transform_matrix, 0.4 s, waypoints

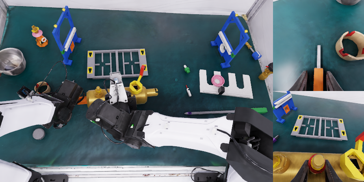R 283 51 114, 86 12 -50, 14 -99 0, 29. L 260 325 15, 36 62 -70, 86 -51 0, 31. Camera -14 21 724, 44 -5 -90, -2 -100 5
right matrix: 0.499 0.136 0.856 0.283 0.070 -0.991 0.117 0.051 0.864 0.001 -0.504 0.114; gripper: 0.029
left matrix: 0.355 0.862 0.363 0.260 0.600 -0.507 0.618 0.325 0.717 -0.001 -0.697 0.015; gripper: 0.031

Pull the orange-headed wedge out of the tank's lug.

right matrix: 0.498 0.135 0.856 0.283 0.070 -0.991 0.116 0.050 0.864 0.002 -0.503 0.114; gripper: 0.000
left matrix: 0.347 0.863 0.369 0.259 0.597 -0.506 0.622 0.319 0.723 0.005 -0.690 0.052; gripper: 0.032
